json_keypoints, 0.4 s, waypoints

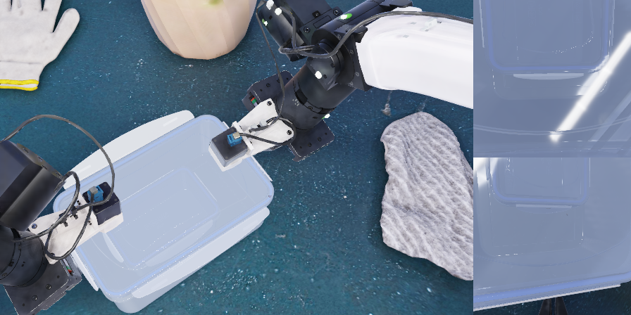R 269 -26 78, 1 43 -90, 78 57 28, 0. L 106 195 58, 19 -27 -94, -81 -58 0, 0. Camera -129 -3 731, 50 1 -86, 2 -100 0
{"right": {"points": [267.8, -77.3, 186.4, 261.6, -31.3, 75.3, 277.1, -20.0, 80.9]}, "left": {"points": [83.0, 227.5, 170.7, 97.9, 189.2, 57.5, 114.1, 200.8, 57.5]}}

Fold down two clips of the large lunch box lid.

{"right": {"points": [264.6, -79.5, 166.7, 256.1, -38.1, 54.0, 271.8, -26.7, 58.8]}, "left": {"points": [83.1, 228.3, 168.5, 99.4, 189.0, 55.9, 115.7, 200.7, 55.9]}}
